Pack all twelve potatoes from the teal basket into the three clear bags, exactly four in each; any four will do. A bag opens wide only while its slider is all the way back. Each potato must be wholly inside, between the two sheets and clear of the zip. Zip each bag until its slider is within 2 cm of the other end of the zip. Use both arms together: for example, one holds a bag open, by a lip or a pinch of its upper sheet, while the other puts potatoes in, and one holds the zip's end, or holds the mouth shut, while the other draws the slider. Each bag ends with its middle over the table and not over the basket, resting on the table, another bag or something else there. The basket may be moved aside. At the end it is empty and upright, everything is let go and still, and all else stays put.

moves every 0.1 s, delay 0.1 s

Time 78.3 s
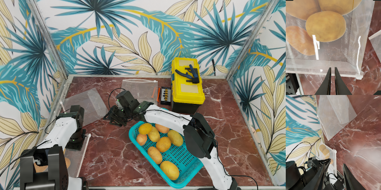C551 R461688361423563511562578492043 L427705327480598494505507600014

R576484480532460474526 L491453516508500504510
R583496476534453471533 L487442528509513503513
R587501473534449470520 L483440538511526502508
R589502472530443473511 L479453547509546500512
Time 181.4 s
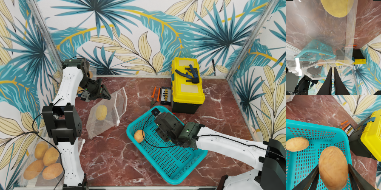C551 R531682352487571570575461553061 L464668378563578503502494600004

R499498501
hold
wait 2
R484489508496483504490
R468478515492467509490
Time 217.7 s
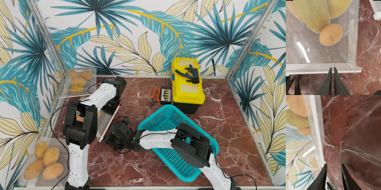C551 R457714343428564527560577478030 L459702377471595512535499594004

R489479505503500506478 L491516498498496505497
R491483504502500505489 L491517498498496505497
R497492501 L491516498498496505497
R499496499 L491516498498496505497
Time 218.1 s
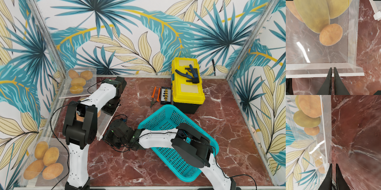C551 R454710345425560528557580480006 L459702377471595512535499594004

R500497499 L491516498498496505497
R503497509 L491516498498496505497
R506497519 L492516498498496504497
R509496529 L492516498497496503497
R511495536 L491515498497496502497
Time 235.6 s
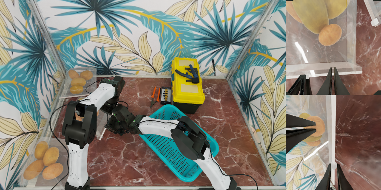C551 R456709361428564526561577481012 L457702379470594514533497594004

L499513493495499500497
L499513492495499500497
L499514492495499500497
L499514493495499501497
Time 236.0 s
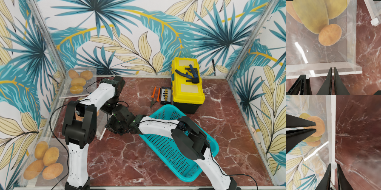C551 R457709361428565527562576481012 L457702379470595514533497594004

R503498509499500502490 L499512493493499497497
R506497518499500504490 L498510493492499493497
R509497528499499505490 L499509493491499490497
R510496537500499506490 L498509492491499490497
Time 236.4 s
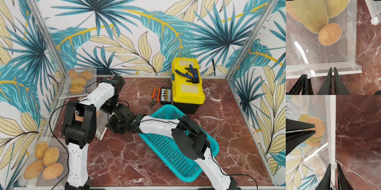C551 R458709362428565526562576480012 L457701380474596513533496594004

R512496548500500505490 L496509490491499493497
R512495557501502505490 L494510486490499497497
R508496553503503505490 L492510481489499500497
R510497557504504505490 L491511479488499502497
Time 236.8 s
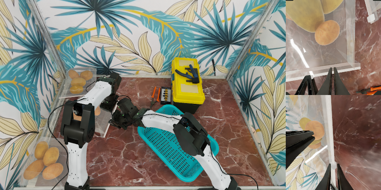C551 R461709369427565521562576480012 L459701383483597515532491594004

R511497559504504505490 L490510478488499503497
R507496548503502505490 L489510479489498504497
R508496548503502505490 L488510479489498504497
R509496550503501504490 L488510479489497504497
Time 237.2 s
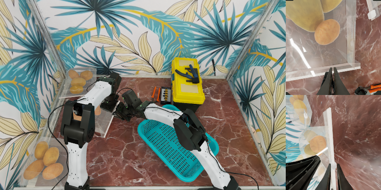C551 R465709382427565524561576478012 L460701383485598515534491594004

R506496541503500505490 L487510480489497504497
R507496544503500505490 L486510480489497505497
R507496543503499505490 L487509481490497504497
R505496539503499505490 L486509482490496505497
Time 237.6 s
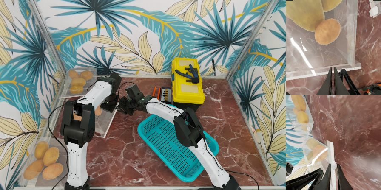C551 R468709392428565525561576477012 L460701382486598514535492593004

R502497527503498506490 L486509482490496505497
R499497515503498505490 L486509482490496505497
R496497510503498505490 L486509483491496505497
R495496509503497505490 L485509484491496505497
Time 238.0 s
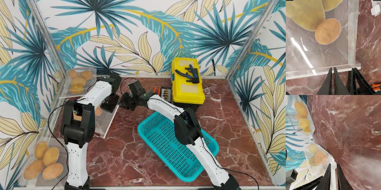C551 R470709398428565526560576477012 L460701381487598513535493593004

R495496509503497505514 L485509484492496505497
R495497509503497505509 L485509485492496505497
R494497507503497505507 L485509485492496505497
R491505498501496503500 L486509485492496505497
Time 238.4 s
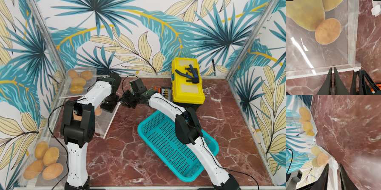C551 R473706403428563530558578477022 L460701381487598513535493594004

R486512488499494501500 L486509485492496505497
R485513483498494500500 L487509485492497505497
R488508485499495500500 L487509485492497505497
R500494488500497500504 L487509485492497505497
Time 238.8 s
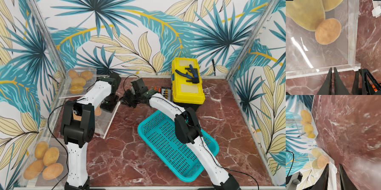C551 R472709404426561528557579477021 L460701381486598512534493594004

R511488493 L488509485492497505497
R520483497 L488509485492498505497
R517476500 L489509486492498505497
R516473502502501501505 L489509486492498505497
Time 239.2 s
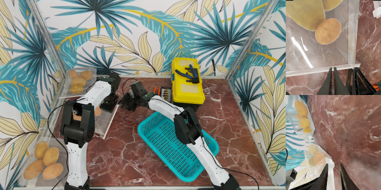C551 R471711399426562524558578478025 L460701381486598512533493594004

R516474503502502501505 L489509486492498505497
R517473503502502501500 L489509486492498505497
R516470505503502502500 L489509486492498505497
R515468506504502502500 L489509486492498505497
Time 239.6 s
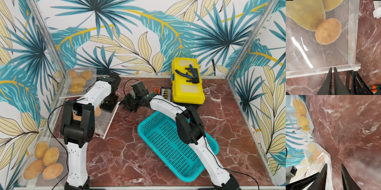C551 R474711397426563523559577477029 L459701381486598512533493594004

R515468506504502502500 L489509486492498505497
R514470506504502502500 L489509486492498505497
R513472506503502502500 L489509486492498505497
R511475506503502502500 L490509486492498505497
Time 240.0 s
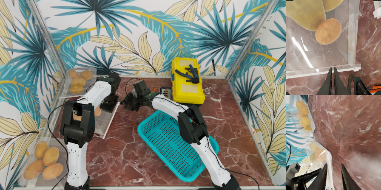C551 R476708397426563523559578478029 L459701381486598512533493594004

R509476506503502502500 L490509486493498504497
R509477506503502501500 L490509486493498504497
R509477506503502501500 L490509486493498504497
R509477506503502501500 L490509486492498504497
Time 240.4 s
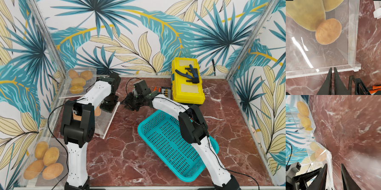C551 R476707397426563524559578478029 L459701381486598512533494594004

R508479506503502501500 L490509486493498504497
R506486504 L490509486493498505497
R503497501 L490509486493498504497
R501507499 L490509487493498504497
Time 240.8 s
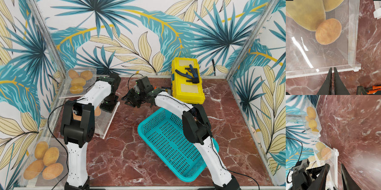C551 R478700399424560527556580481029 L459701381486598512533494594004

R501510499 L490509487493499504497
R501508500 L490509486493499504497
R501508500 L490509486493499504497
R500507500 L490509487493499504497
R500507499 L490509487493499504497
R500507500 L490509486493499505497
R501506500 L490509486493499504497
R500506500 L490509487493499504497
R500506499 L490509486493499504497
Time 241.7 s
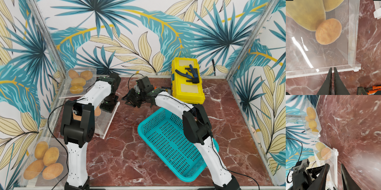C551 R478700399425560527557580480029 L459701381486598512533494594004

R500505499 L490509486493499504497
R500505500 L490509487493499504497
R500505500 L490509487493499504497
R500505500 L490509487493499504497
R500504500 L490509487493499504497
L490509487493499504497
L490509487493499504497
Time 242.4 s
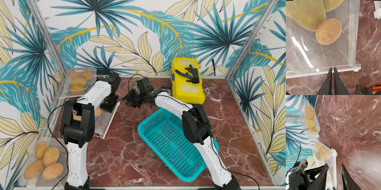C551 R478701399425561527557579479029 L459701381486598512533494594004

L490509487493499504497
L490509487493499504497
R510482497 L490509487493499504497
R520464494 L490509487493499504497
R528447488 L490509487493499504497
R533422488503500503500 L490509487493499504497
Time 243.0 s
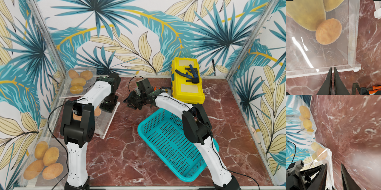C551 R482704397428565525560576476029 L459701381486598511533494594004

R533409483505499505500 L504509491492499503497
R532412476505498505500 L517509494490499503497
R532426467502497504500 L529509498490499502497
R532438463500497503500 L538510499490500500497
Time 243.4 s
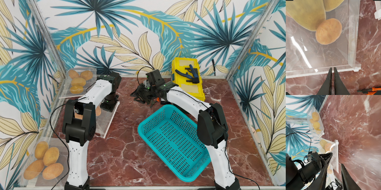C551 R492683393427563528559578478029 L460701382484598508530497595004

R533443462500497502500 L547510499491503499497
R534441462500498502500 L551510500491504497497
R524453472501498503500 L539511496492504497497
R514466481501498503500 L526511492493503497497
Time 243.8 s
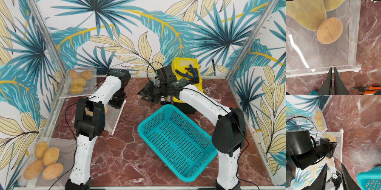C551 R502669384427563528559578478029 L470701386484599504528500596004

R505481488500497502500 L515511488493503498519
R502491491499498501500 L512510488493503498519
R501490492 L511509491495503499514
R501488494500498503500 L507501498499503500500
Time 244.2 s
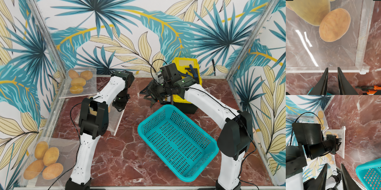C551 R504665382427563528559578478029 L475704384487599498529506595021

R501488494500498503500 L502495501
R501489496 L501494503503502501500
R501489497 L500473504503502500510
R501491498 L500451505503501500510
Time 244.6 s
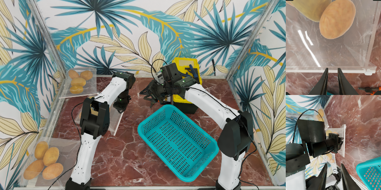C551 R504664381426562526558579478029 L476705382487599496530508595023

R500495500 L489443494503500500511
L477451477500498500506
L459470450495497501506
R500501501 L449470445499495499500
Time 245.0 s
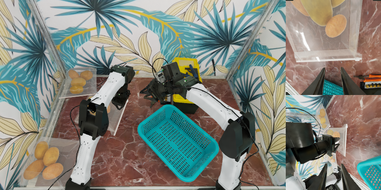C551 R504662380425561526557580479029 L474693380487599496531507595037

L444468447504494496500
L447468455508494494500
L452477459508495494505
L454485458507496494505
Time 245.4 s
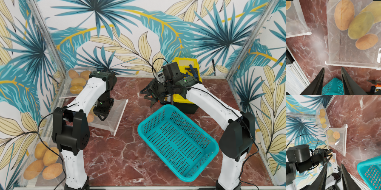C551 R504662380425561526557580479029 L455685359488599491524512596040

L454494456506496495500
L454498455506497495500
L454503456506497496500
L455506457506498496500
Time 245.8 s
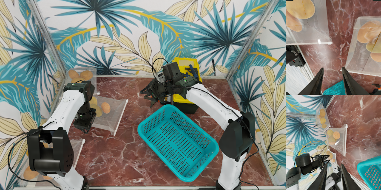C551 R504662380425561526557580479029 L439684341494599490516511598043

L456510458506499497500
L456511458506500497500
L455511458506500497500
L454511458506501498500
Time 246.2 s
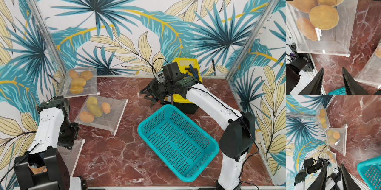C551 R504662380425561526557580479029 L424688323499599489509511599043

L469507475506504499500
L484502492506507501500
L494499505506508502500
L496498507506505502500
